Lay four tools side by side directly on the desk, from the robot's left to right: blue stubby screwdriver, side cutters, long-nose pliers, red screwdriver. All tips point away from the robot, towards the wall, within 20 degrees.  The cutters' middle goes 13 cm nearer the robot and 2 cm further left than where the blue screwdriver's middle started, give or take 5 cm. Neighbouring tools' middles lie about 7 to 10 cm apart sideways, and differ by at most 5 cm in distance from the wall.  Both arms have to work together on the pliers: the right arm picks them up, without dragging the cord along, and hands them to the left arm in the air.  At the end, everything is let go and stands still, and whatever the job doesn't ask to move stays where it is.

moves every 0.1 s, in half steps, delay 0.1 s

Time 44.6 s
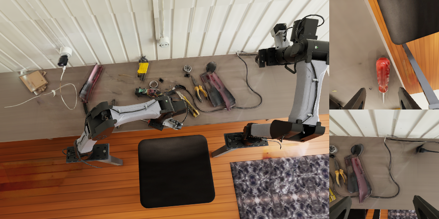C571 R599677368494588546599500513092 L483743316481598503473498404049

L496538500
L498534500
L496536502
L496534502
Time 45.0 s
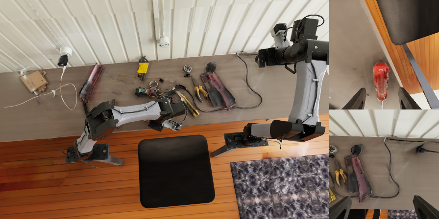C571 R599677368494588546599500513092 L482746315481598503473498404049

L496528502
L498522502
L500518502
L498516502
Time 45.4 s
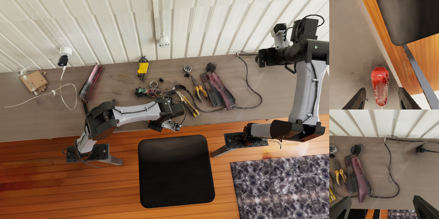C571 R599677368494588546599500513092 L482748315482598503473498404049

L496516502
L498512502
L500506502
hold
